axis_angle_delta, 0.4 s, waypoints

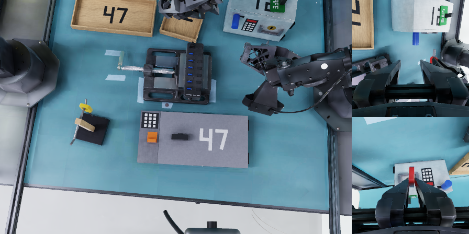R 71 -205 118, 59 -7 -80, 17 98 5, 7. L 141 -42 177, 14 -61 -78, -6 -79 61, 35. Camera -250 14 790, 20 1 -98, 8 -100 1

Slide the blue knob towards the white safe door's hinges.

right position: 2.9 -1.6 -2.2; rotation: -0.67 -0.50 0.55 4.6; gripper: 0.0
left position: 0.8 -2.6 -1.5; rotation: -0.87 -0.46 0.16 1.5; gripper: 3.4
